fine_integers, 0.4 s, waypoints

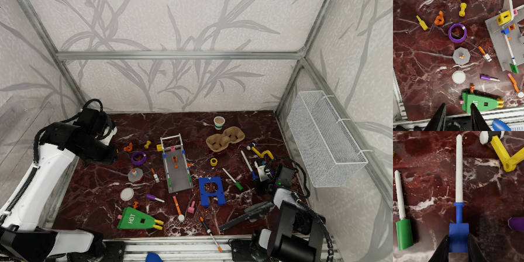R 276 -353 40, 62 17 -76, 26 -96 0, 23. L 262 239 268, 31 -4 -95, -14 -99 0, 31. Camera -121 -72 892, 63 0 -78, -1 -100 0
27625,-35324,4025,-28399,-3816,-10440,2346,26177,23945,26778,30755,-2230,4922,3096

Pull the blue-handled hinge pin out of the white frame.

27624,-35384,3507,-28475,-3830,-10211,0,25724,23105,26065,30712,-2055,4969,4840
